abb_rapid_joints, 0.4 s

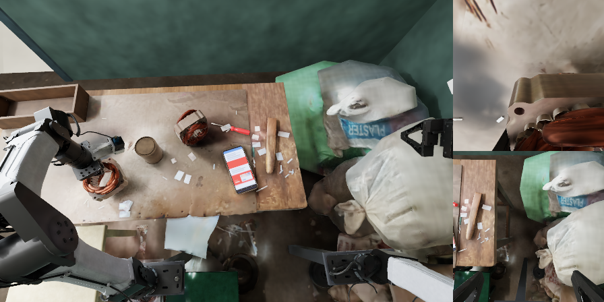R joints -12 77 98 -83 -7 -11, 280 -347 321, 48 2 -88, 2 -100 -2, 95. L joints 25 112 81 -58 -3 84, 323 472 63, -1 5 -100, -86 -51 -2, 30. Camera 113 78 727, 35 -2 -94, -5 -100 0
T_ROB_R: MoveAbsJ [-11.6,76.8,97.6,-83.0,-6.6,-11.0], vmax, fine, tool0;
T_ROB_R: g_MoveTo 94.6;
T_ROB_L: MoveAbsJ [25.4,111.7,80.6,-58.1,-2.5,84.4], vmax, fine, tool0;
T_ROB_L: g_MoveTo 30.5;

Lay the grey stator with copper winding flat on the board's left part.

T_ROB_L: MoveAbsJ [25.5,111.5,80.6,-61.2,0.1,84.8], vmax, fine, tool0;
T_ROB_L: g_MoveTo 0.0;
